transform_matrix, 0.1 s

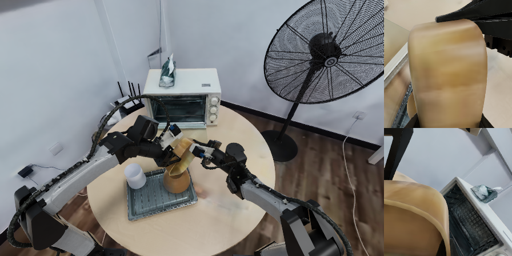R 363 -50 292, 64 77 0, 54 -45 71, 3. L 308 27 277, 34 -62 -71, -82 -57 10, 51. Camera -122 -64 873, 70 4 -72, 5 -100 -1
right matrix: -0.544 0.543 0.640 0.363 0.452 -0.453 0.769 -0.050 0.707 0.707 0.001 0.292; gripper: 0.003
left matrix: 0.462 -0.818 0.342 0.308 -0.546 -0.566 -0.617 0.027 0.699 0.098 -0.708 0.277; gripper: 0.051

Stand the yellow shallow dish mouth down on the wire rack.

right matrix: -0.543 0.544 0.640 0.363 0.453 -0.452 0.768 -0.050 0.707 0.707 -0.001 0.291; gripper: 0.000
left matrix: 0.462 -0.819 0.341 0.308 -0.548 -0.566 -0.616 0.027 0.698 0.098 -0.710 0.276; gripper: 0.039
